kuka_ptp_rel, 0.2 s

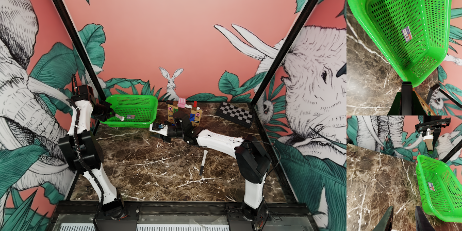R joints 47 110 79 7 -31 -36, 321 154 210, 17 92 -35, 94 -4 35, 30. L joints 21 110 105 -62 26 -49, 446 392 211, 47 -29 -83, 75 -35 56, 13. Camera -122 54 879, 64 0 -77, 1 -100 1

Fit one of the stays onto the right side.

R: PTP_REL {A1 0.01, A2 0.06, A3 0.05, A4 0.02, A5 -0.03, A6 0.00}
R: GRIP(30.0)
L: PTP_REL {A1 1.81, A2 -1.91, A3 -4.12, A4 -3.39, A5 2.89, A6 2.72}
L: GRIP(0.0)
